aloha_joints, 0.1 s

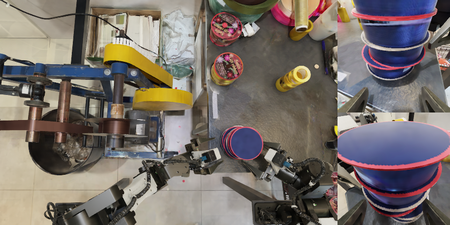R joints 2 43 6 8 -50 -21, 214 -214 69, 54 78 -31, 82 -57 -3, 77. L joints -61 117 46 55 10 3, 220 -107 31, 30 -91 -28, -95 -31 0, 75. Camera 233 53 843, 14 0 -99, -1 -100 0
[-1.066, 2.047, 0.802, 0.961, 0.180, 0.057, 0.80, 0.029, 0.759, 0.104, 0.148, -0.875, -0.374, 0.82]

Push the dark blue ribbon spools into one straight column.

[-1.069, 2.063, 0.833, 0.985, 0.162, 0.042, 0.79, 0.061, 0.807, 0.104, 0.249, -0.811, -0.341, 0.82]
